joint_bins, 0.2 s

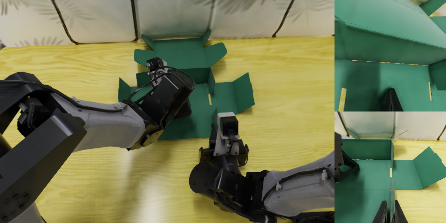R joints 72 107 27 35 65 42, 232 -71 36, 95 0 -32, 1 -100 2, 11. L joints -48 108 48 14 -14 -52, 328 19 16, 63 -32 -71, 1 -91 42, 0. Camera 5 65 635, 42 -3 -91, -5 -100 1

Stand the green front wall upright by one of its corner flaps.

128 128 128 130 129 128 29 128 128 128 128 128 128 0
